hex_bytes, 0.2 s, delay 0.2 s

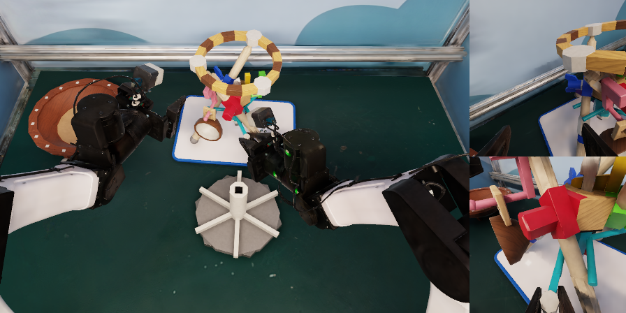R 33 611 439, -58 31 75, 79 0 61, 15. L -137 516 489, 42 12 90, 88 18 -44, 75. Camera 703, 1 84 54, 100 -1 0

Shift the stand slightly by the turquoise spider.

7EF7F47CA8378017F3FFF800800800800800800397
